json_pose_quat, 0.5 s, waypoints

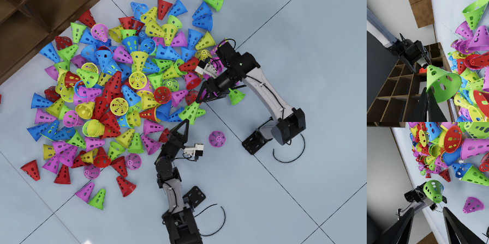R 274 -108 247, 9 88 -47, -23 -44 -87, 57. L 252 -11 215, 31 -95 8, 25 -1 -97, 3. Camera 206 40 1499, 4 -3 -100, -67 -74 0
{"right": {"position": [0.274, -0.108, 0.247], "rotation": [0.514, -0.849, 0.121, 0.021], "gripper": 0.057}, "left": {"position": [0.252, -0.011, 0.215], "rotation": [0.199, -0.026, 0.676, -0.709], "gripper": 0.003}}

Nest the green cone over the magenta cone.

{"right": {"position": [0.281, -0.109, 0.236], "rotation": [0.524, -0.843, 0.118, 0.012], "gripper": 0.058}, "left": {"position": [0.253, -0.006, 0.224], "rotation": [0.222, -0.024, 0.665, -0.713], "gripper": 0.000}}
